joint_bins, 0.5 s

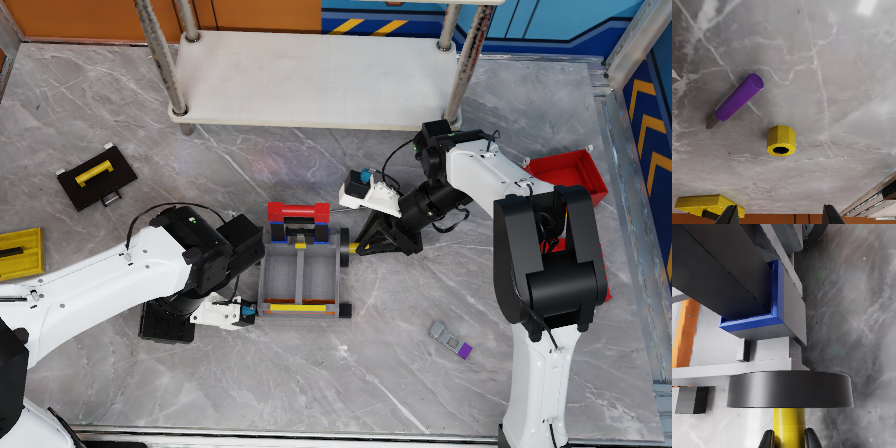R joints 14 125 87 -60 -48 -72, 333 -94 38, -27 70 -66, 93 1 -37, 16. L joints -42 97 65 -77 -18 43, 194 200 73, -2 44 -90, -100 -3 1, 43. Camera -43 -40 890, 43 -1 -90, 2 -100 2

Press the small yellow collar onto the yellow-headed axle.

128 128 128 128 128 128 4 137 129 101 160 126 137 115
